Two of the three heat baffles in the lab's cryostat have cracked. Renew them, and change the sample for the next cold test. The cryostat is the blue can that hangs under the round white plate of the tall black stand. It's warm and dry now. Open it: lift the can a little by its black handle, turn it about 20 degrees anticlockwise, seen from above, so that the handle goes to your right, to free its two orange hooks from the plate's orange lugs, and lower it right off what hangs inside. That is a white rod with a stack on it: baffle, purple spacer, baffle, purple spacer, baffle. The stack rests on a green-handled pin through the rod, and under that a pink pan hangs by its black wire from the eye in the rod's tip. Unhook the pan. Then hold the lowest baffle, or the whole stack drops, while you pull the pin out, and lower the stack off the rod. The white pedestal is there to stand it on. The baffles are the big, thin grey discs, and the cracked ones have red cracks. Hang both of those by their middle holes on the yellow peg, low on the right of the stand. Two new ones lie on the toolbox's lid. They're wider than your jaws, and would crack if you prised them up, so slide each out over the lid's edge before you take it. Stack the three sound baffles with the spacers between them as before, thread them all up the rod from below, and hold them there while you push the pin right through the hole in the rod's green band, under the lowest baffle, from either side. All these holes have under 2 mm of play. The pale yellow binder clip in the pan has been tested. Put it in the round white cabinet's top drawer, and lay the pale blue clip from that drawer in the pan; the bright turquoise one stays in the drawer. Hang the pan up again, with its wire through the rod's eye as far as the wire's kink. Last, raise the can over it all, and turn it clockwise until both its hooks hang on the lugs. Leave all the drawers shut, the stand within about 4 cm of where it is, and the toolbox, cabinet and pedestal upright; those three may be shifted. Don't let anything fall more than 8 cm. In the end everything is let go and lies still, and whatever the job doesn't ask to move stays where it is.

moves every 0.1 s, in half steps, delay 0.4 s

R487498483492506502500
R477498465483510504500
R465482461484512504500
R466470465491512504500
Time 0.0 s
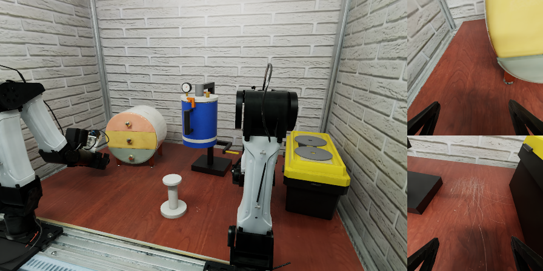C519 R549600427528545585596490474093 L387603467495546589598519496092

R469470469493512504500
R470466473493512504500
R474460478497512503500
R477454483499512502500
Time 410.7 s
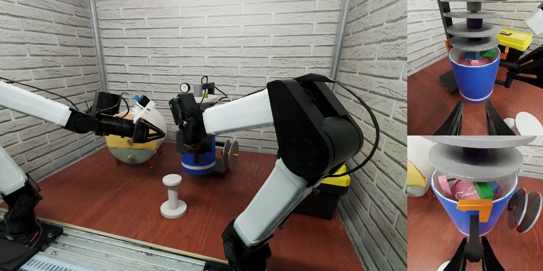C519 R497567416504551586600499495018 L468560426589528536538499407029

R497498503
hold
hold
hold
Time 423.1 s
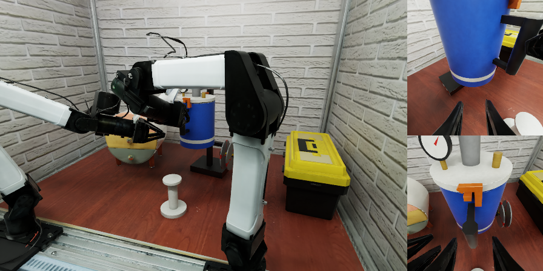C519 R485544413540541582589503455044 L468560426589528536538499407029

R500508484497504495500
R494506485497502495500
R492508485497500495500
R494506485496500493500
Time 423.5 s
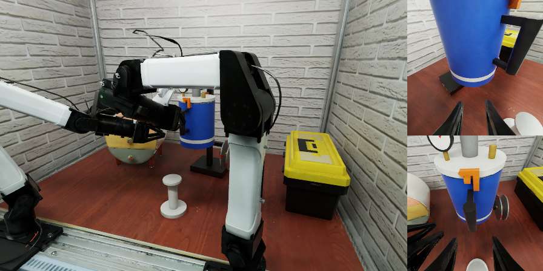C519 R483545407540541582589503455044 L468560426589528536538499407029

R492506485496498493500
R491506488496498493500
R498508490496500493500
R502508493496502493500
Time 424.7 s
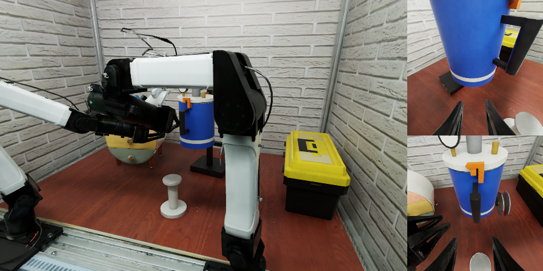C519 R479545404539542582590504456044 L468560426589528536538499407029

hold
hold
hold
hold
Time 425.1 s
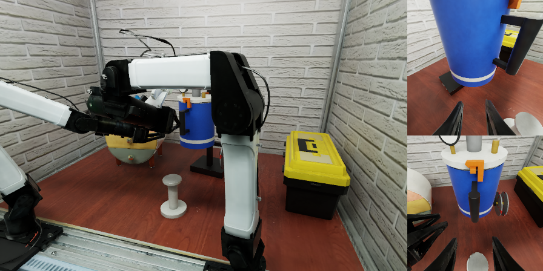C519 R479545404540542582590501455044 L468560426589528536538499407029

hold
hold
hold
hold
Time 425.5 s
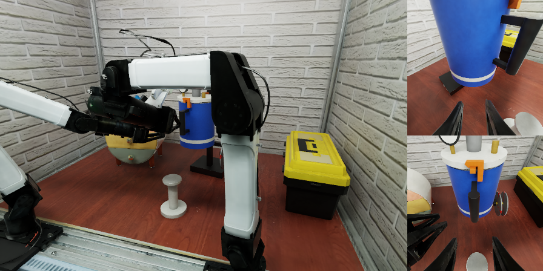C519 R479545404540542582590501455044 L468560426589528536538499407029

hold
hold
hold
hold
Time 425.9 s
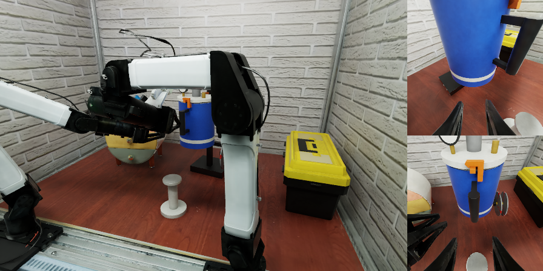C519 R479545404540542582590501456044 L468560426589528536538499407029

hold
hold
hold
hold
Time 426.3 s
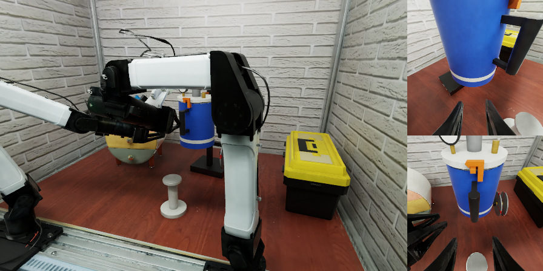C519 R479545404540542582590501456044 L468560426589528536538499407029

done
